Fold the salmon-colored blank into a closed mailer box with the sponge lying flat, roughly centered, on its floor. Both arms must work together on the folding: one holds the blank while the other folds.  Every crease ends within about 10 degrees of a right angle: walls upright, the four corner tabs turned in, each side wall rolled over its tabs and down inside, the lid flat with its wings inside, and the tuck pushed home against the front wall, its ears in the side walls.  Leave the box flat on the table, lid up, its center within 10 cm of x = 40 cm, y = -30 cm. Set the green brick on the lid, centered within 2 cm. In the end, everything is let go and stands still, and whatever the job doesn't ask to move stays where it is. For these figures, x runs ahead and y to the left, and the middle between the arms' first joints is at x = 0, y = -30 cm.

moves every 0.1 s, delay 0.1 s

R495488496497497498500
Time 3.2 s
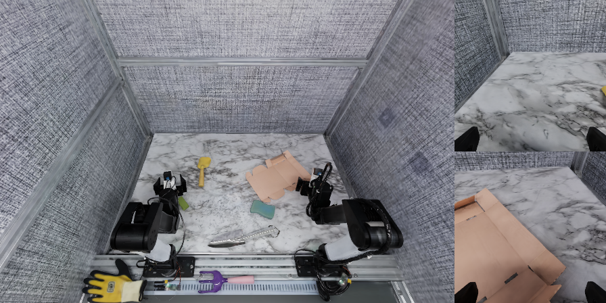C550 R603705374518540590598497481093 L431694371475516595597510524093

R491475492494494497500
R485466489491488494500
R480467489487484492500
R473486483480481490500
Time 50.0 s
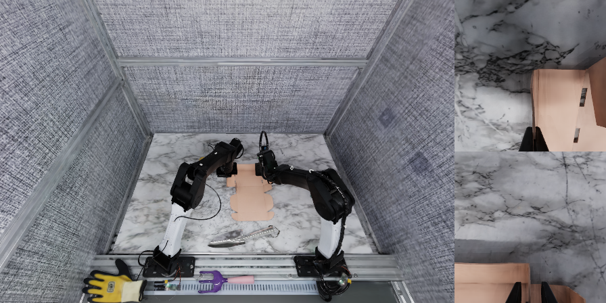C550 R546709399497575567600500505017 L498714382498599513600501503002

R505515483466500498500 L502501499
R505516479464500498500 L502501499
R506514477464500498500 L502501499
R506510477464501498500 L502501499
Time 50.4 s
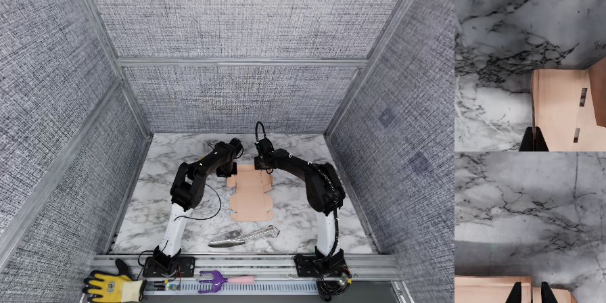C550 R546710400498589545600500506017 L498714382499599513600501503002

R507509475463501498500 L502501499
R507508473471501498500 L502501499
R508507471478501498500 L502501499
R509506470484500498500 L502501499
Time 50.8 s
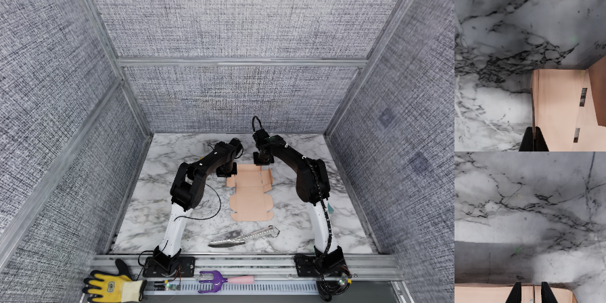C550 R546712399499597523600500505017 L498714382499599513600501503002

R505502480489500499500 L502501499
R503500487493501500500 L502501499
R502500490495501500500 L502501499
R502500493496501500500 L502501499
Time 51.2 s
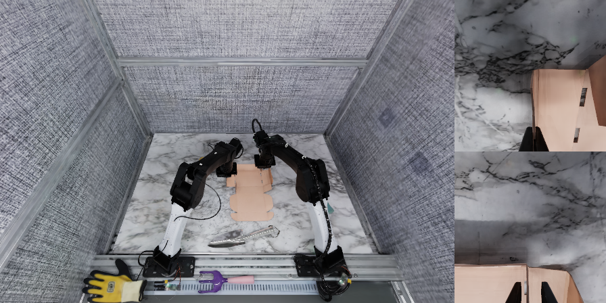C550 R547713395500599517600499506017 L498714382499599513600501503002

R502500496 L502501500
R501499498 L502501499
L503501499
L502501499
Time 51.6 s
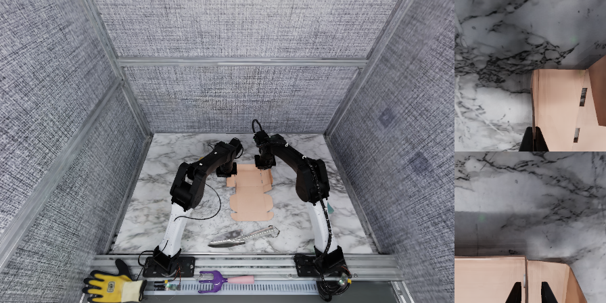C550 R547712394500599514600499505017 L498714382499599513600501503002

L502501499
L502501499
R497500503500501500482 L502501499
R495500504500501500482 L502501499
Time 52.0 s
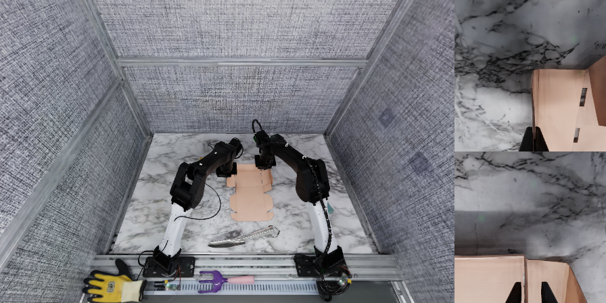C550 R547712394500599514600500504006 L498714382499599513600501503002

R495499504500501500494 L502501499
R499500503 L501501498
R499501501509501499500 L501501498
R500501499517501500500 L501501498
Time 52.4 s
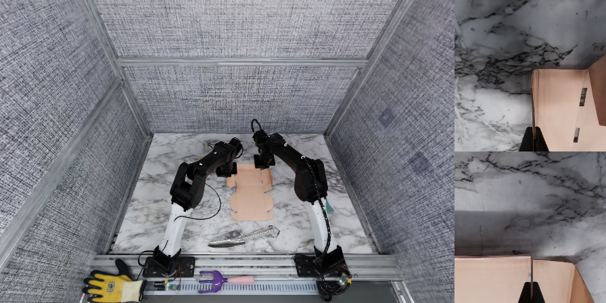C550 R546712394499599513600501504001 L498714383500599513600500503002

R501502498524501500499 L501501498
R502502499526502499499 L501501498
R501502500526502499499 L501501498
R502503499526502499499
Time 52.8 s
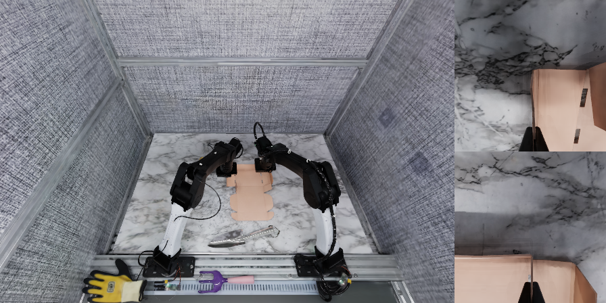C550 R546713393497593536600501504001 L498714383500599513600500503002

R502503498526502499499
R502503498527502499499 L501500498
R502504498526502499499 L501501498
R502504498527502499499
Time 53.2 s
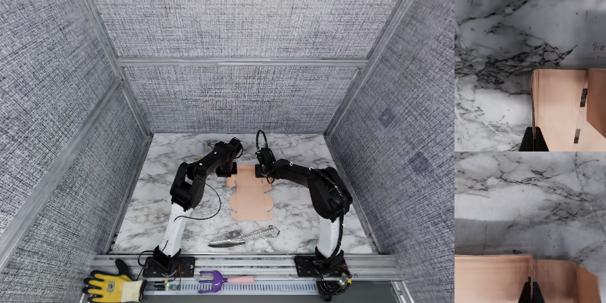C550 R546714391497581559600501504001 L498714383500599513600500503002

R502502499519501499499
R503501500512501499499 L501500498
R503500501505500499523
R502500500503500499523
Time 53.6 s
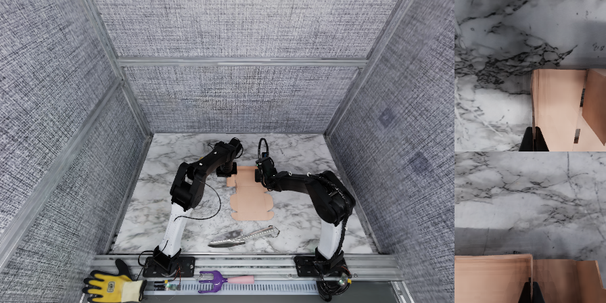C550 R546715391498572570600501503006 L499714383500599513600500503002

R501500500503500499517
R500499500503499499500
R501498501503500499500
R500495503504500499500
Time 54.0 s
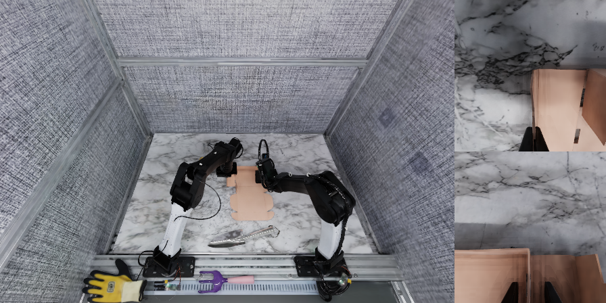C550 R547717390498572569600500503023 L499714383500599513600500503002

R500478499501500502500
R500464492498499504500
R502457484492498510500
R500451480488496516500
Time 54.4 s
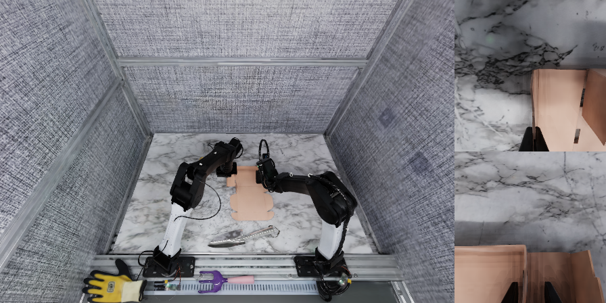C550 R547713388497573568600500504023 L499714383500599513600500503002

R502461474484495520506
R505475466480494521506
R506487456477493522507
R505492451476492522500
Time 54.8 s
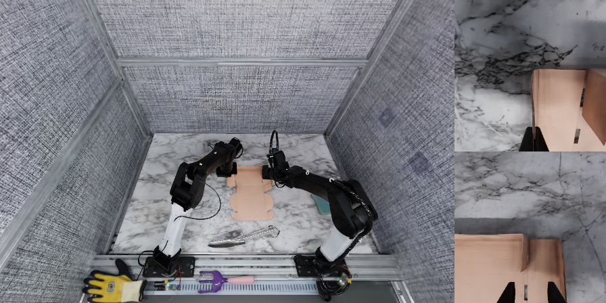C550 R551702383482579559598518506030 L499714383500599513600500503002

R501496459481494517500
R502498462482494516500
R503499465483494516500
R505498466484494516500
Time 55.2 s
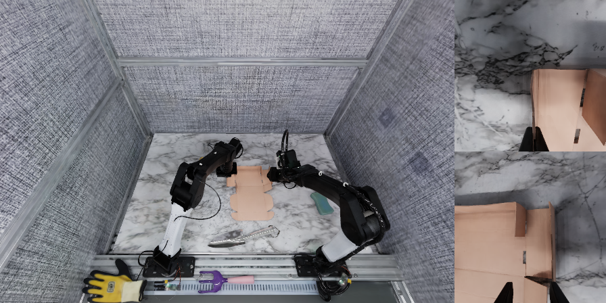C550 R555703374469584545595532504032 L499714383500599513600500503002

R502495473488495513500
R499494476490494512508
R499495478491494511508
R500496479492494510505
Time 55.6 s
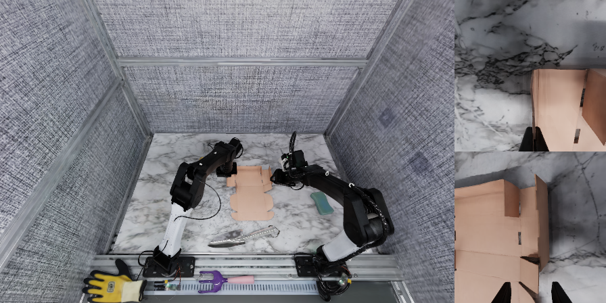C550 R557704370461584537591541502039 L499714383500599513600500503002

R502496480492495510500
R500495481493495509500
R500495481493495509500
R500495481493495509500
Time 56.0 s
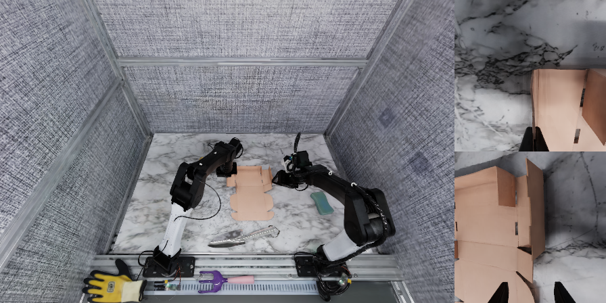C550 R560704368456584532589546501039 L499714383500599513600500503002

R498495483493495508500
R496495484494496507500
R494495486495496506500
R493494488496497506500
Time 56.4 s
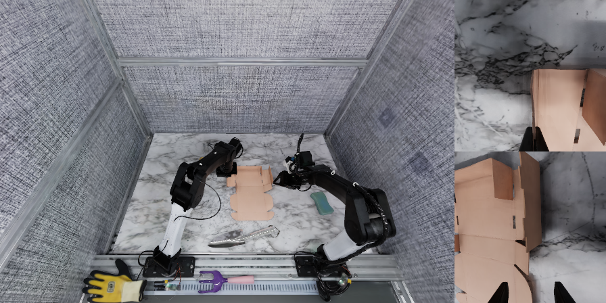C550 R561704367453583529587549501039 L499714383500599513600500503002

R494494489496497505500
R495495489496497505500
R496495491497498504500
R497495494499499503500
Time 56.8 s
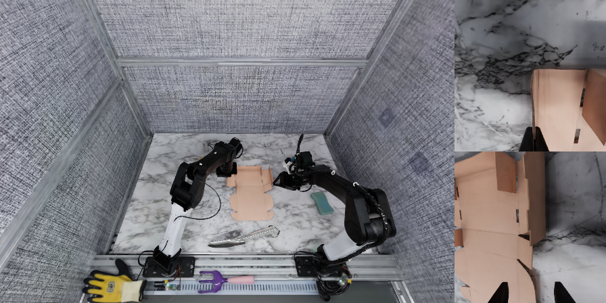C550 R560704365450583526586551501039 L499714383500599513600500503002

R498495497
R499496499
hold
hold
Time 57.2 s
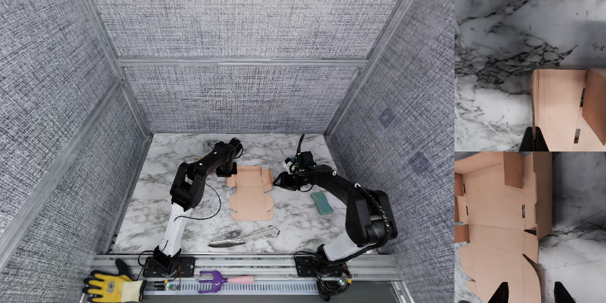C550 R560703364448582526585553502039 L499714383500599513600500503002

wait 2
R500505501
R500509503
R494516506500499499500
R488523510
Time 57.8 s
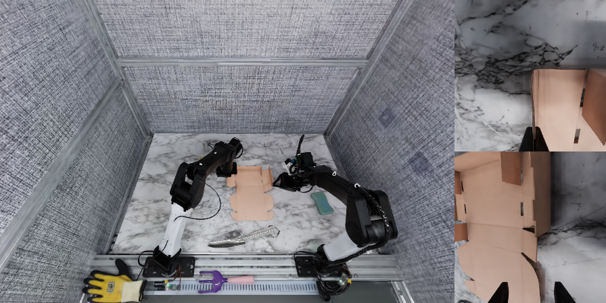C550 R560704363448582525585553502039 L499714383500599513600500503002

R484531513
R481536513
R487526511
R493515511
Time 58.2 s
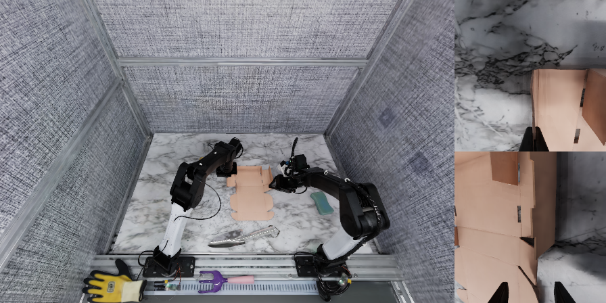C550 R555712365447582522585553503039 L499714383500599513600500503002

R498507510502502499500
R499506508
R492507505
R484508504
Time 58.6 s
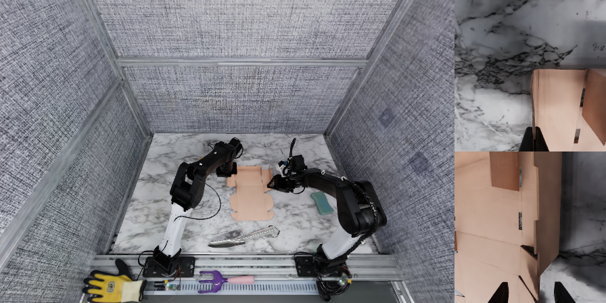C550 R554713366447581524584554503039 L499714383500599513600500503002

R485507503
R492505504
R498502507506506495500
R499501507512509491500
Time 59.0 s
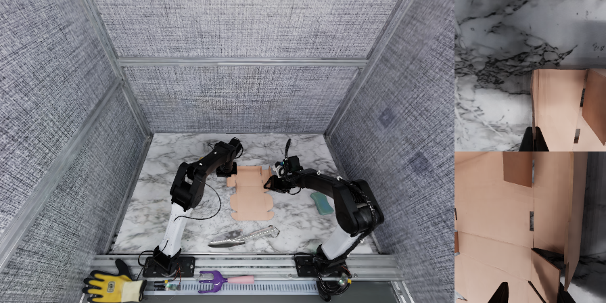C550 R550713366448582525585553503039 L499714383500599513600500503002

R498499505517510488500
R498492509521511488500
R499486516525512488496
R500486518526513488500
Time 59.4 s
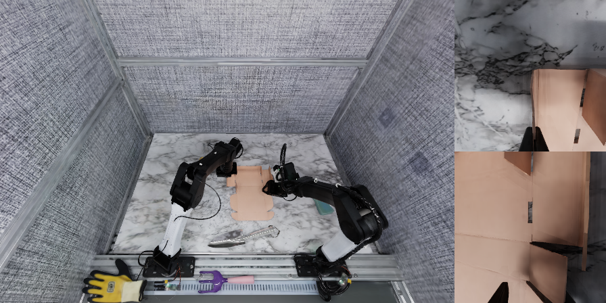C550 R549715363460583538591542505039 L499714383500599513600500503002

R500487518526513488495
R500485519527513488500
R502484520528512488492
R503483520529512489493
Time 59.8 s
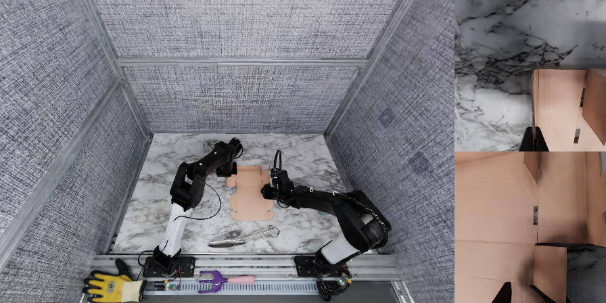C550 R547716363473579555596527507032 L499714383500599513600500503002

R504482520530511489489
R503481520531510490493
R504482520531509490487
R504484519530508489491
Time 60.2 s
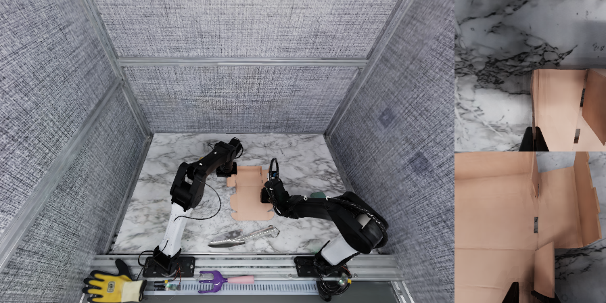C550 R547715364484567573599515508018 L499714383500599513600500503002

R505485517530507489489
R504482516531507489493
R504481514525506493491
R504479514518506497500 L501499499
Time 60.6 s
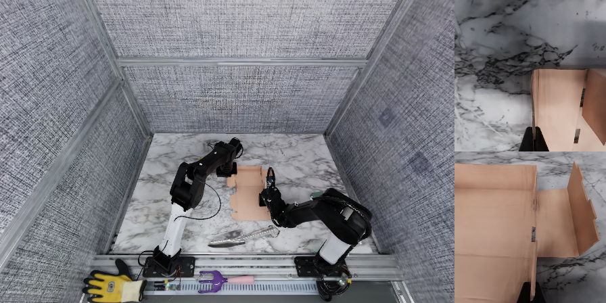C550 R547717365492552585600500509002 L499714383500599513600500504002

R504479515505506499500 L501499498
R504480516494506499500 L501499499
R502481516485505499500 L501499498
R501483516480504500499 L501499498
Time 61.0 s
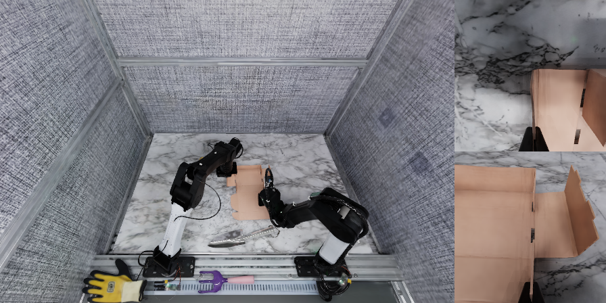C550 R547714367495556583600497508001 L498714383500599513600499507002

R500488513477504501500 L501499496500504501499
R500492509476504501499 L501499495500505501499
R499492507476504501499 L500500492499505502499
R498493505476504501499 L498499489499505502499
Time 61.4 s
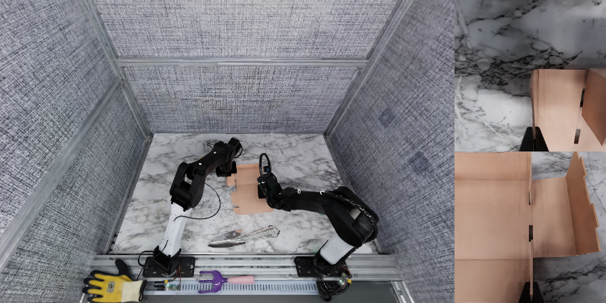C550 R547712370497576565600497508001 L498714383500599514600499509002

R497497502475504500499 L497499485499505502499
R496501499474503500499 L496499482499506502499
R495503495473503500499 L495499477498506503499
R494505492472502500499 L494500473496506504499
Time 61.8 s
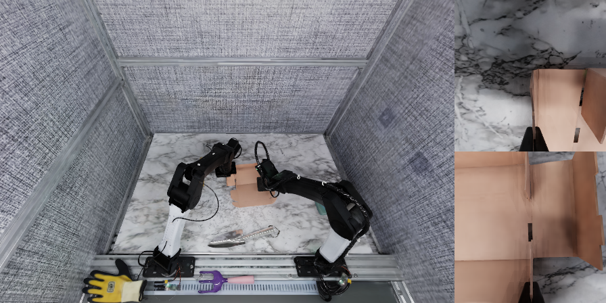C550 R547711371499590544600498506001 L498714383502598517600496509002

R493506489472502500499 L493500470495506504499
R494506488471502500499 L493501468494505505499
R494506487471501500500 L494501466494505505499
R495508486470501499500 L495501466493505504499
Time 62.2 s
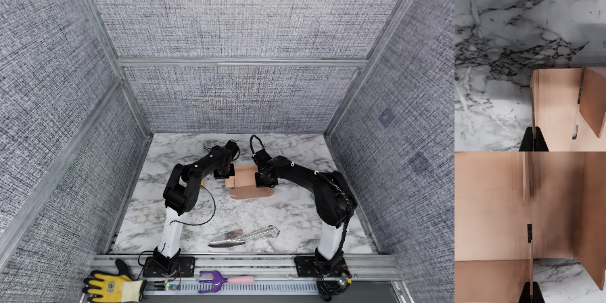C550 R544711370500598518600499505001 L495714380502598519600496509002

R496509486470501499500 L497501466493506504499
R498510486470501498500 L497501467493506504499
R499511488469501497500 L499501468492506504499
R501512488469500497500 L500501469492505504499
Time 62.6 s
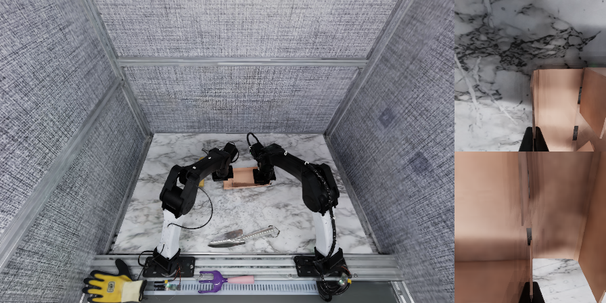C550 R543712369499600492600501504001 L494714378501598521600497509002

R502512487476500497500 L500501470491506504499
R504513486484500497500 L500501470491506504499
R504513486489499497528 L500501470491506503499
R503513487491499497528 L501500470491506503499
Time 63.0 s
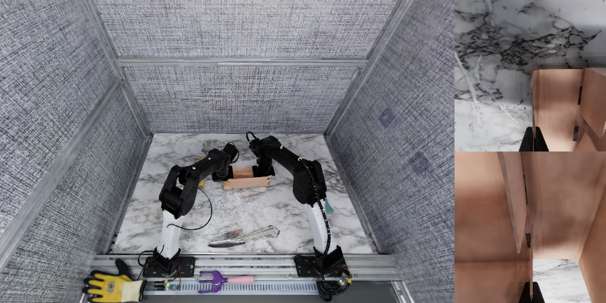C550 R543712370499598479600502503008 L494714378501598521600497509002

R504512488492499497519 L501501471491506503499
R504507489493499497500 L500501474491505503499
R504504491495499497500 L500501475491505503499
R503502493496499498500 L500500475492505503499
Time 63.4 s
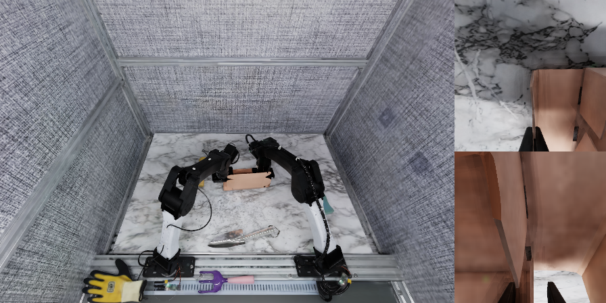C550 R543715368500597475600501503027 L494714376501598520600498508002

R502488498502500498500 L500500477492504503499
R501475504507500499500 L500500478493504503499
R500465508514500500500 L500500479493503503499
R499456512520500501500 L500500480493503503499
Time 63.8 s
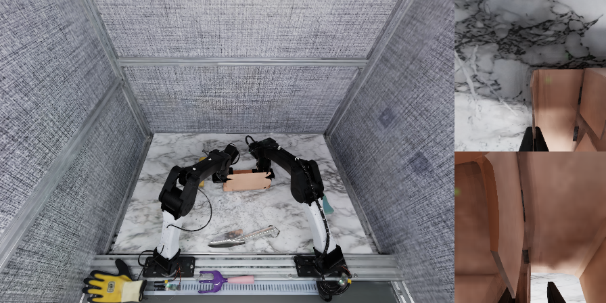C550 R543715367501596473600500504027 L494714375500598519600498507002

R502455514522500501500 L500500480493503502499
R504461516521501501500 L500499481494503502499
R511476518520502501505 L500499481494503502499
R516487518520502501505 L500499482494503502499
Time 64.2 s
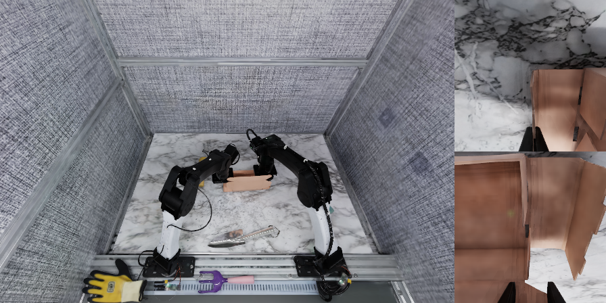C550 R544704368501599488600500506029 L494714375500598518600498507002

R514490517517502501500 L500499482494503502499
R512486521519502502500 L500499482494503502499
R510485525519502503500 L500499482495503502499
R512486521518501502500 L500499483495503502499
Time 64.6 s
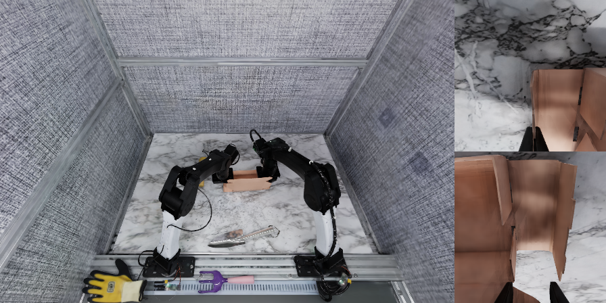C550 R548706368502600494600499505032 L494714375500598518600498507002

R511485521517501502500 L500499483495503502499
R510485521517501502500 L500499483495503502499
R510485521517501502500 L500499483495503502499
R510485520517501502500 L500499483495503502499
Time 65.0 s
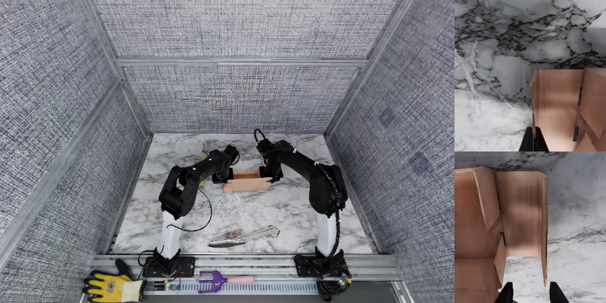C550 R551706369501600501600499505032 L494714375500598518600498507002

R508484519515501502500 L500499483495503502499
R505484518514501502500 L500499483495503502499
R503484518512501501500 L500499483495503502499
R502485515511501501500 L500499483495503502499
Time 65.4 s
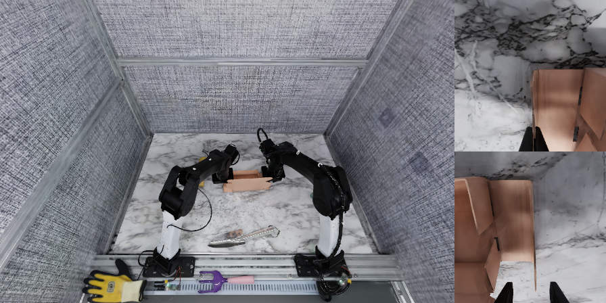C550 R553706370500600505600499505032 L494714375500598518600498507002

R502485514511501501500 L500499483495503502499
R502485514510501501500 L500499483495503502499
R502486512509501501500 L500499483495503502499
R501490510506501501500 L500498483495503502499
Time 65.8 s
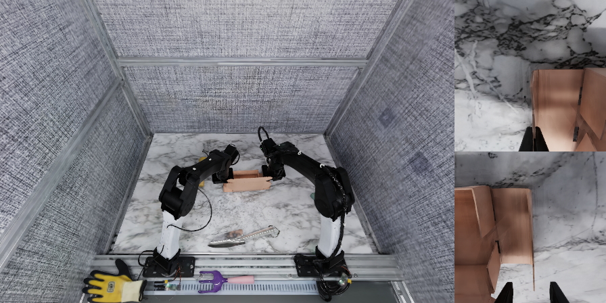C550 R553703373500599511600499505032 L494714375500598518600498507002

R501496506503501501500 L500499483495503502499
R500500502 L500499483495503502499
L500499483495503502499
L500498483495503502499
